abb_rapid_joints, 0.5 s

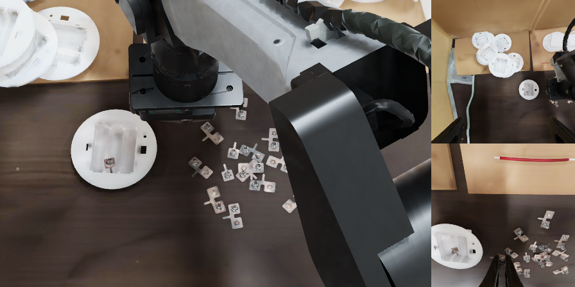R joints 30 107 74 -55 -1 26, 298 21 56, 3 3 -100, 5 -100 -3, 9. L joints 12 77 99 -83 5 12, 279 197 324, 50 2 -87, 0 -100 -3, 93. Camera -1 -1 712, 38 -1 -93, 0 -100 1
T_ROB_R: MoveAbsJ [29.6,106.8,73.7,-54.7,-0.9,26.2], vmax, fine, tool0;
T_ROB_R: g_MoveTo 8.7;
T_ROB_L: MoveAbsJ [12.4,76.6,98.8,-82.7,5.0,11.8], vmax, fine, tool0;
T_ROB_L: g_MoveTo 93.2;

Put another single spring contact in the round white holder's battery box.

T_ROB_R: MoveAbsJ [40.5,116.7,82.3,-53.6,-3.5,22.7], vmax, fine, tool0;
T_ROB_R: g_MoveTo 4.2;
